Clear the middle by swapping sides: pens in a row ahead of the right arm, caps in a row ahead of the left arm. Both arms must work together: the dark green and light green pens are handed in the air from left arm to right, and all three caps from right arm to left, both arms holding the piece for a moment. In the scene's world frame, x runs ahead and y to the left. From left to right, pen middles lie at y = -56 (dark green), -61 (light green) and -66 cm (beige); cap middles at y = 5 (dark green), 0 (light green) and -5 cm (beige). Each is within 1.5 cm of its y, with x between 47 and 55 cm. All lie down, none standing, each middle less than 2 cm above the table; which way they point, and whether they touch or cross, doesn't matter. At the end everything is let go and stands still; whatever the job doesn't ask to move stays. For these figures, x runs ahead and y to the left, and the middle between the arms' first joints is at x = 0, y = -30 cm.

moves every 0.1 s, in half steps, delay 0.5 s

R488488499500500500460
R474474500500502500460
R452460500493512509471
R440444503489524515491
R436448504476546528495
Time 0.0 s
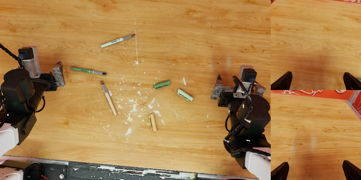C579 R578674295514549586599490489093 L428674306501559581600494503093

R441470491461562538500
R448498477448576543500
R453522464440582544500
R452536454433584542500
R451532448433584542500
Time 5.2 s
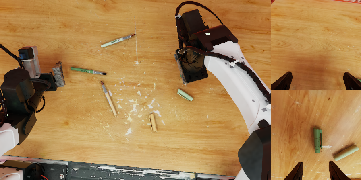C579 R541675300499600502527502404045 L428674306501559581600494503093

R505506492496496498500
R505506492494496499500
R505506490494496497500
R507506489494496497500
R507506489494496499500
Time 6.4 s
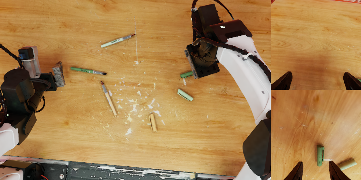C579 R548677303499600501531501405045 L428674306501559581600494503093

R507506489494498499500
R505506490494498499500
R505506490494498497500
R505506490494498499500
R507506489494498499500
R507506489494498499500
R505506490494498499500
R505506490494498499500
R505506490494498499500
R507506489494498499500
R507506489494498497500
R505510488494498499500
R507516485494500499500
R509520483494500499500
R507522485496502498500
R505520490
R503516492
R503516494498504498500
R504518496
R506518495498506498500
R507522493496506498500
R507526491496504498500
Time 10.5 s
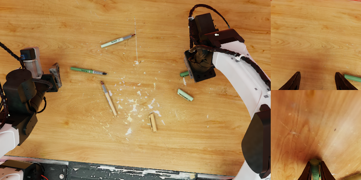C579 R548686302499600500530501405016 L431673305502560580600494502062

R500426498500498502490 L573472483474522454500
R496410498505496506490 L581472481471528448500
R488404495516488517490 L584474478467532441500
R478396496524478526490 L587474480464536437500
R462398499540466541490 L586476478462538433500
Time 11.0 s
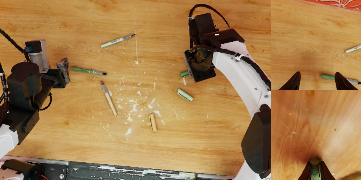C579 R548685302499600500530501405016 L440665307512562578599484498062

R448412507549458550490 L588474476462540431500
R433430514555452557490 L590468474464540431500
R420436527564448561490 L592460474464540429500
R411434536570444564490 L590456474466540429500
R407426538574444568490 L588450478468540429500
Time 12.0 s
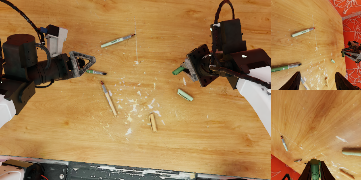C579 R535667301455586524547546424016 L467657303576553537560421490062

R409418520572452560490 L583454491491522467500
R415426512556462545490 L578460495498516474500
R416426501545470534490 L572466500500510482500
R434432498534480523490 L558472503505506488500
R450440498525488516490 L547480506505504492500
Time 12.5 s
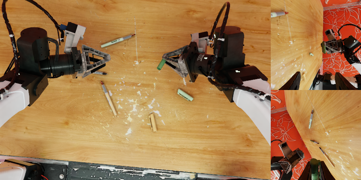C579 R520660307419550532536584460016 L481651302594529519530405498062

R470454503519494510490 L529484509505502493500
R482464506515496509490 L517488509
R491470507515498507490 L510490505
R493472507513498507490 L508490503
R492474505512498505490 L508492501
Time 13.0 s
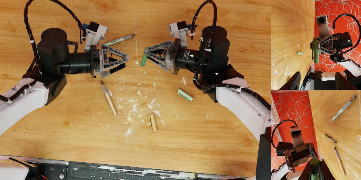C579 R506654308406524525521597485016 L495648300598519510519402500062

R492476505512498505490 L508494501
R492478505512498505490 L508494501
R492478505512498505490 L508494501
R494478505510498503490 L508494501
R494480503510496503490 L508494501
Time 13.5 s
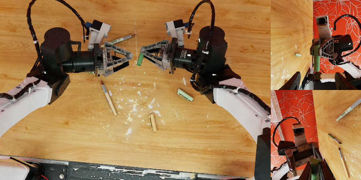C579 R504652308405521524519597488016 L496648301598518510518402500062

R494480503510496503490 L508494499
R494480503510496503490 L506496499
R494480503510496503490 L504498500
R494480503510496503490
R494480503510498503490
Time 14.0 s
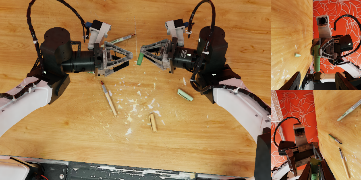C579 R504651308405521525519598488016 L497647301598517510517402499062

R494482505510498503490
R494484505508498503490
R494486503508498501490
R496486502506498501490
R496488502506498501490
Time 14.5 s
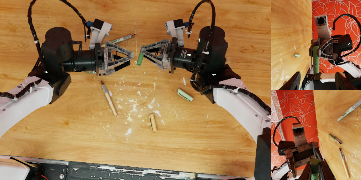C579 R504651308405521524518598488016 L497647301598517510517401498062

R496488502506498501490
R496490502506498501490
R496490502
R496490502
R496490502
R496490502 L516502501500500500493
R496490502 L534504499500500500493
R496492502 L540504500500498500486
R498494500 L534504503500496502486
L517500509500496500486
L505498510500494500486
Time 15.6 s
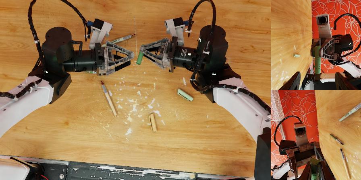C579 R503650309405520524518598490016 L498647301598517510517401498059

L499500508500496500486
L499500506500496500486
L498500504500498500486
L498500504500498500486
L498500502500498500488
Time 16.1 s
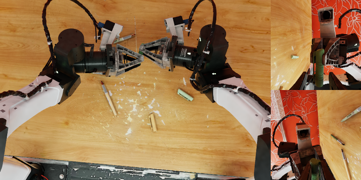C579 R503649309405519524517598492016 L504648301598517509517401498035

L498500502500498500490
L498500502500498500490
L498500502500498500494
L498500502500498500494
L498500502500498500494
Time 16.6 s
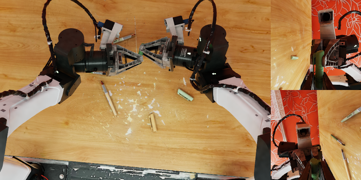C579 R503649309405518524517598493016 L504648301598517509517401499016

hold
hold
hold
hold
hold
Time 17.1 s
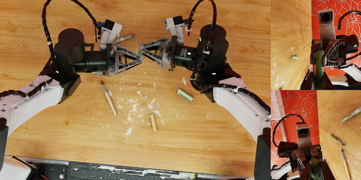C579 R503649309405518524517598493016 L504647301598517509517401499016

R502500500500500500530 L496502502500498500484
R504500498500500500530 L494502503
R521498492500500500524 L470504507
R541494488 L449506511
R560498479501496492500 L410514522501502510490
R572498472505490484500 L384520528503504516490
R571502460511474463500 L370524532505506532490
R562510450516460448500 L370518534508510543490
R559522439518450436500 L370520530509512561490
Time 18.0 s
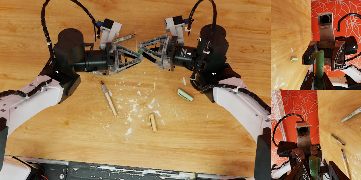C579 R503649309404518523517598494044 L503647303598516512517401499016

R561546418515444424500 L365536520505510574490
R568574406510440413500 L355564517498506591490
R576592401507438403500 L345584516493502601490
R579594395507436399500 L342588512489500605490
R579588391505436401500 L346584506489500603490
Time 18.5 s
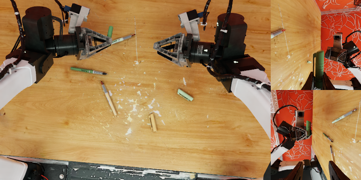C579 R515646309407532517534593511044 L478649319592533521535406493016

R575580395506438405500 L345574514491498601490
R576574409508442407500 L339566522495496599490
R575566423510444411500 L338564528494496589490
R576560431514448410500 L340564532495498579490
R575562437513454417500 L366584524493500561490
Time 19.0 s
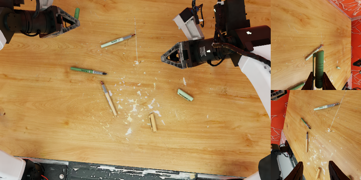C579 R523654300430572501565563543044 L452655332560574531579440490016

R573558445513460425500 L393604514492502545490
R563552466511472443500 L436600502493504529490
R554550477508484459500 L467594493491506517490
R543538486504494474500 L485570487493506509490
R535532485500500482500 L491552489494504505490
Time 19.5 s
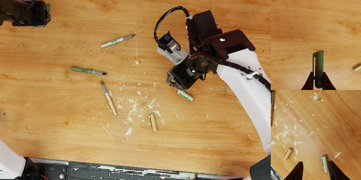C579 R529667291471595494566525571044 L428665341518592536598483494016

R527516484497502488500 L495534488494504503490
R524510478495504490500 L497526484492504501490
R524506476491504491500 L496522480490504501490
R526504472491504489500 L498522476490504501490
R526502472489504489500 L498524474488504499490
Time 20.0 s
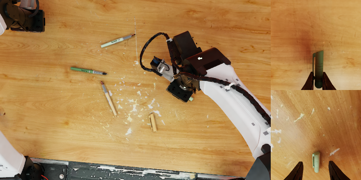C579 R534678287496600500556502583044 L418680344504594535600498495016

R525504470489504489500 L498524474488504499490
R523504470489504491500 L498520474488504499490
R523504470489504491500 L498520474488504499490
R523502468489504491500 L498520474488504499490
R525504468487504489500 L498520474488504499490
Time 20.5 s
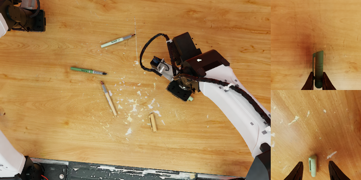C579 R534679288497600503556499583044 L417681345503593537600499495016

R525504466487504489500 L498520474488504499490
R525502468487504489500 L498520476488504499490
R525502468487504489500 L498516478490502499490
R525502468487504489500 L499512484492502501490
R525502468487504489500 L501510488494502501490
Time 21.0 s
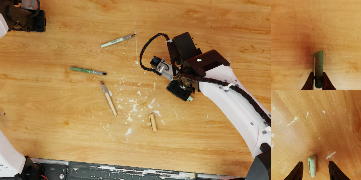C579 R534679289497600503556499583044 L417681345503593537600499494016

R525502468487504489500 L501508490
R523502468487504491500 L501506490
R520502472489504493500 L501506490
R514502479492502495500 L501506490
R511500485496502496500 L501506490
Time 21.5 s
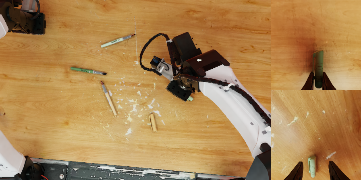C579 R534679289497600503556499583044 L417683344503594535600500493016

R509500487 L501506490
R509500487 L501504492
R507498489 L499502494
R505496492 L500502496
R505496492
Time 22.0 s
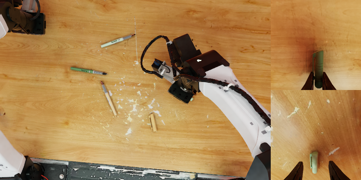C579 R536680286500600500556500583044 L417683343503594534600500493016

R505496492
R507498491 L500496498498500498514
R509500489 L500490498498500498510
R509502489 L500482500498500498509
R509502489498500500500 L500476504
R509500493 L501468508
R508498495 L501468510
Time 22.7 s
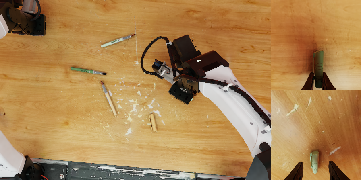C579 R537680285501600499556500583044 L417684342503594533600500493016

R508498495502498502500 L501466510
R506498497 L501462510
R506500497 L501458512506500499500
R506500499502498502500 L501454512506500499500
R506500499 L501452512508500499500
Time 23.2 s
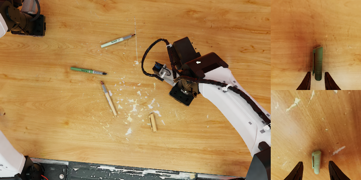C579 R537682284502600497555501583044 L417683341503595530600499493026

R506498499502498502500 L501454512508500499500
R506504497502496502500 L501452512508500499500
R506508497 L499446512508500499500
R504508500500496500500 L499442516510500499500
R504510502 L501442514510500499500
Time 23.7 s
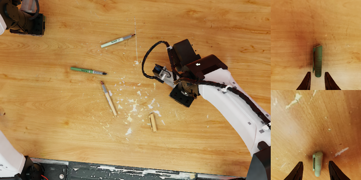C579 R538683283502600497554501584044 L417682341503596529600499493026

R504514502 L501442512510500499500
R504516500 L501440510510500499500
R506522497 L501436512510500499500
R506526495 L501432514510500499500
R508526495 L499432514512500499500
